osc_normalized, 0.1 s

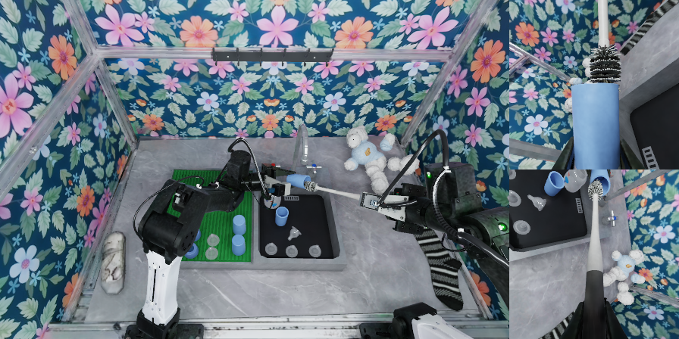R 239 -237 296, 65 20 -73, 76 -18 63, 19. L 406 -42 171, 17 -97 -15, -63 1 -78, 38. Camera -116 86 856, 63 -2 -77, -1 -100 1

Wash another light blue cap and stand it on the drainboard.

[0.041, 0.033, -0.024, 0.000, -0.002, 0.018, 1.00, 0.000, 0.000, 0.002, 0.000, 0.000, 0.000, 0.42]
